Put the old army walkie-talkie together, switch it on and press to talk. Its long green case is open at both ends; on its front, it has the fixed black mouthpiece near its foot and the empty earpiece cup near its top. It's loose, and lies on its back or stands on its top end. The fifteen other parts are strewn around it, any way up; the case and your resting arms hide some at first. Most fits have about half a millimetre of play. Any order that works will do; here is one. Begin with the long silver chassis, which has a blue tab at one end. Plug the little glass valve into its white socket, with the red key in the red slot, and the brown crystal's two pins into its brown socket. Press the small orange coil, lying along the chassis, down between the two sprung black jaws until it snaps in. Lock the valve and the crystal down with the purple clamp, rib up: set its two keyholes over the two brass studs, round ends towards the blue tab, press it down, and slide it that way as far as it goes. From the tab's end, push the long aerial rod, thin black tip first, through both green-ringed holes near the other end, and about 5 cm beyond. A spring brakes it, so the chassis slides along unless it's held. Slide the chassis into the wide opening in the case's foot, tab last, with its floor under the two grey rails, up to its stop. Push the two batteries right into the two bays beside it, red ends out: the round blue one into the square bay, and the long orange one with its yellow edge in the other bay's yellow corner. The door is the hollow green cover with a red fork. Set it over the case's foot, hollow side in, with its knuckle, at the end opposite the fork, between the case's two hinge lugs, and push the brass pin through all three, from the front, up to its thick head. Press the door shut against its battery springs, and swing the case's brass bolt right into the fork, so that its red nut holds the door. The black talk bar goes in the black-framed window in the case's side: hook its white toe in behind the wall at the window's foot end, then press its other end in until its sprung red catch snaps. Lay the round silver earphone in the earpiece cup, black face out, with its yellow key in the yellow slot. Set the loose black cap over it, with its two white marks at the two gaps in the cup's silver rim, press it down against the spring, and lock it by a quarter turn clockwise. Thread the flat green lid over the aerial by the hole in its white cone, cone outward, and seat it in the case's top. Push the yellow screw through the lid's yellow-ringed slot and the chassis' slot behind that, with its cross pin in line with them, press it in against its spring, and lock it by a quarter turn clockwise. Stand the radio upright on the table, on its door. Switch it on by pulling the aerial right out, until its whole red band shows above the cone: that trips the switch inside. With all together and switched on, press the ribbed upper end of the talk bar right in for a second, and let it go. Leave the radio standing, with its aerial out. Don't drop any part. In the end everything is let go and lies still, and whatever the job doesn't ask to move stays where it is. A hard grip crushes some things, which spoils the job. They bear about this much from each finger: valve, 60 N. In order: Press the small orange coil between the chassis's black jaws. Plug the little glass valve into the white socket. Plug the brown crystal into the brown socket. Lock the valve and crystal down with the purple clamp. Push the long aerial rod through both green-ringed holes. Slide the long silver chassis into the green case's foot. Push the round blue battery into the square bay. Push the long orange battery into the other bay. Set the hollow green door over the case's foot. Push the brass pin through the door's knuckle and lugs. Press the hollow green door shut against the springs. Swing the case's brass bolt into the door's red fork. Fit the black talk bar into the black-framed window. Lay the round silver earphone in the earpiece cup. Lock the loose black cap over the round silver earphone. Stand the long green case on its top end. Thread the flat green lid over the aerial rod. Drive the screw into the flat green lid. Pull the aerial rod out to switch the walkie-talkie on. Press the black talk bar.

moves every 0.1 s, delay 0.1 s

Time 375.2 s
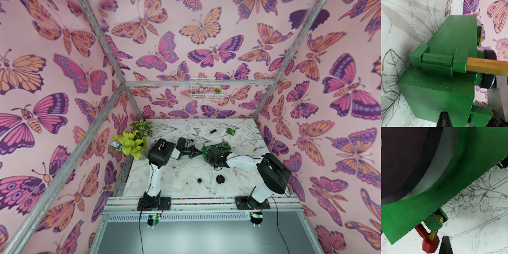C550 R534715348478589541584538462000 L522712363596527502527404500000

R489488509504500504500
R489488508504500504500
R489488508505500505500
R490490507504500505500
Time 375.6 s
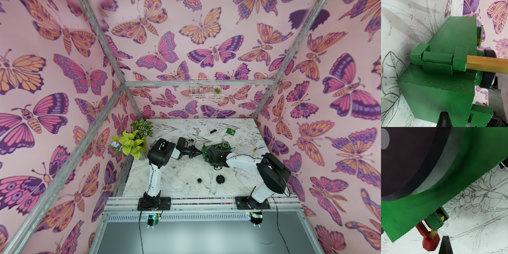C550 R534715349478588541584538462000 L522712363596527502527404500000

R492492506504500504500
R493493505503500503500
R494493504503500503500
R496495502
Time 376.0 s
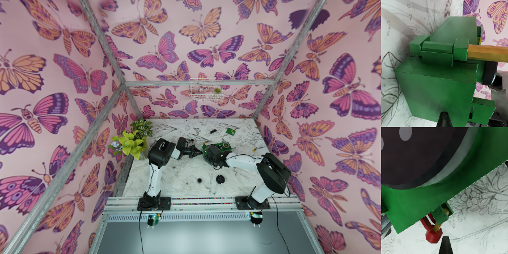C550 R532714350477587543583541462000 L523712363596527502527404499000

R498497501
hold
hold
hold
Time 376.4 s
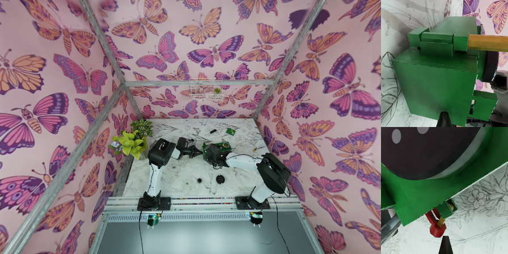C550 R531713351475586544582543463000 L523712363596527502527404499000

R501500498
R502500498
R509506495497501496500
R513512492495501494500
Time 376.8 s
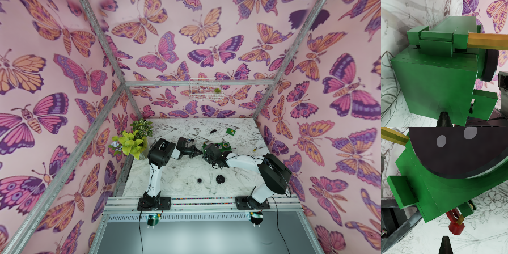C550 R528710352470582548580549466000 L523712363596527502527404499000

R513513491494501494500
R512512492495501494500
R510510494496501495500
R507508496497500497500
